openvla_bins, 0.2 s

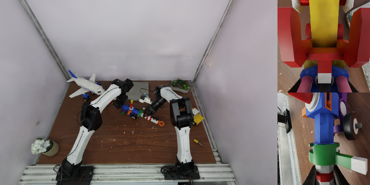R 44 156 923, -69 67 28, 29 -10 95, 28. L -140 93 976, -18 52 83, 45 -71 54, 55. Camera 896, 1 -63 -78

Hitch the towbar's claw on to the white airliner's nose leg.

128 128 128 128 130 127 37 126 128 128 128 125 130 177
